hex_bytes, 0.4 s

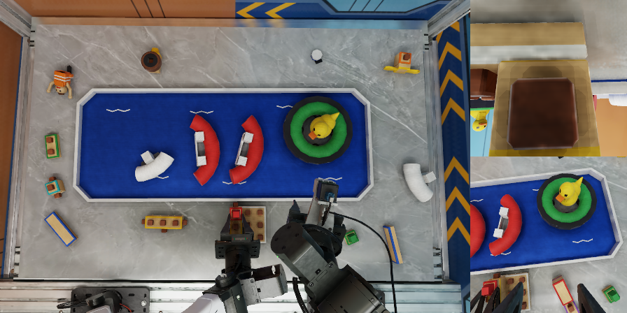R 154 649 -42, 9 81 58, 99 -1 -14, 53. L 8 795 -81, -2 64 77, -100 -2 -1, 30. Camera 860, 1 100 10, 100 -1 0

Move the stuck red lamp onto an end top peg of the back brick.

8008008008008008006E97FC8047FD84480B7C6FFF
